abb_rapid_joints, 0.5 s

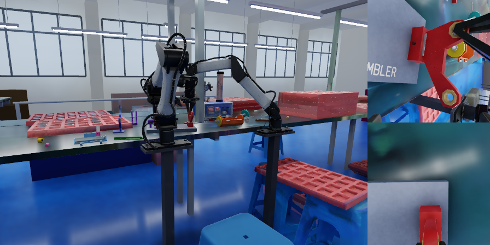R joints 54 135 127 -78 16 69, 318 45 110, 27 -10 -96, -28 -96 2, 12. L joints -3 63 24 -11 53 -35, 234 162 118, 34 -82 -47, 0 -49 87, 79. Camera -882 649 288, 89 -42 -18, -43 -90 0
T_ROB_R: MoveAbsJ [53.8,134.5,127.4,-78.3,15.8,69.4], vmax, fine, tool0;
T_ROB_R: g_MoveTo 12.3;
T_ROB_L: MoveAbsJ [-3.4,63.4,24.0,-10.8,52.9,-35.3], vmax, fine, tool0;
T_ROB_L: g_MoveTo 78.8;

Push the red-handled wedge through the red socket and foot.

T_ROB_R: MoveAbsJ [54.2,134.2,129.3,-80.5,15.7,69.6], vmax, fine, tool0;
T_ROB_R: g_MoveTo 25.2;
T_ROB_L: g_MoveTo 79.8;
